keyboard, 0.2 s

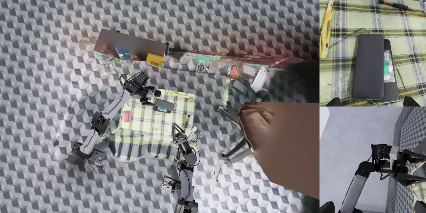R 82 1102 -50, -43 -3 90, 13 99 10, 92. L -32 1259 110, 66 66 -36, -25 -26 -93, 72. Camera 1331, 0 100 5, 100 0 0

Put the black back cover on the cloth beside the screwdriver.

L> f1
